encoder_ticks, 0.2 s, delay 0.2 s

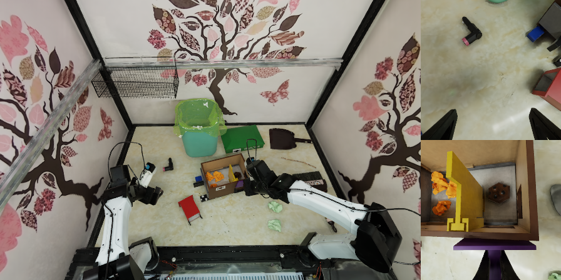R joints 41 76 50 -31 5 28, 261 -97 119, 46 28 -84, 26 -95 -18, 12. L joints 19 58 42 -47 24 38, 245 316 133, 52 -25 -82, -43 -90 0, 85. Camera -124 62 889, 64 0 -76, -2 -100 -1
2520,2911,2618,1690,2109,2362,12,2265,2709,2530,1512,2322,2485,85

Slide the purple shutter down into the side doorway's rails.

2520,2922,2587,1733,2111,2363,0,2265,2709,2530,1512,2322,2485,86
